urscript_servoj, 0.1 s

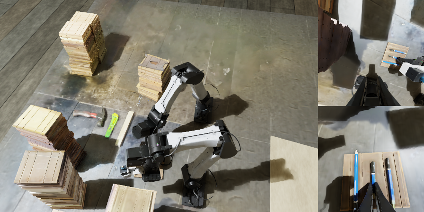R joints 51 114 63 -10 -26 -37, 216 157 24, -6 61 -79, 100 8 -1, 7. L joints 21 66 65 -79 1 1, 188 301 189, 16 5 -99, 34 -94 0, 23. Camera 55 705 1193, 13 -60 -79, -98 -20 0
servoj([0.8958, 1.9816, 1.0913, -0.1758, -0.4458, -0.6427]) # right
rq_move(235) # right
servoj([0.3724, 1.1524, 1.1358, -1.3867, 0.0140, 0.0197]) # left
rq_move(193) # left

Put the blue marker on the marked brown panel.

servoj([0.8930, 1.9817, 1.0830, -0.1453, -0.4642, -0.6595]) # right
rq_move(255) # right
rq_move(190) # left
